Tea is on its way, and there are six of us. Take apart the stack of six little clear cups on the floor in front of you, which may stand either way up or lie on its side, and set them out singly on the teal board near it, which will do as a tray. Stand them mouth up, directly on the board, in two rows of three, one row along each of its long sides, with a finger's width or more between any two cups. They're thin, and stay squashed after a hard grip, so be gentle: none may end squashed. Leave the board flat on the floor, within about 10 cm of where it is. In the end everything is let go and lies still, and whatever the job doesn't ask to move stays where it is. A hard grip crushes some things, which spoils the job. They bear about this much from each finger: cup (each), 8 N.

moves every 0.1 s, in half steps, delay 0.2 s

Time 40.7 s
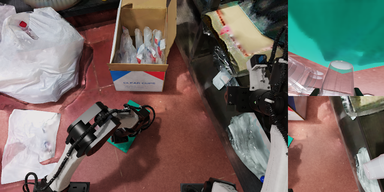C567 R574651318505586550600495499094 L459753313447585503516514402036

L497500497
L497500497
L497500497
L497500497
L497500497
L497500497
L497500497
L497500497
hold
L499500496
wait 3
L499500498500500500525
L499500498500500500525
L499500498500500500514
hold
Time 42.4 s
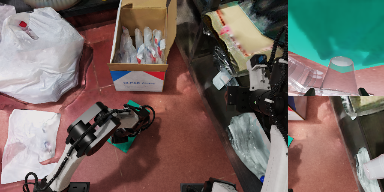C567 R574651318505586550600495499094 L459753313447585503516514402053

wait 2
L499484498500496492500
L502468499502490485500
L501442504505484472500
L511416518510478460500
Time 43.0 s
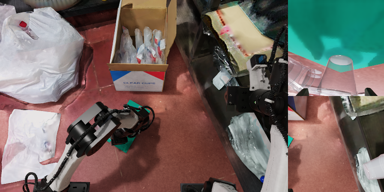C567 R574651318505586550600495499094 L457753310446584501517511402060

L493418535514472451500
L477434544513470449500
L458460543512474451500
L461476548514478451500
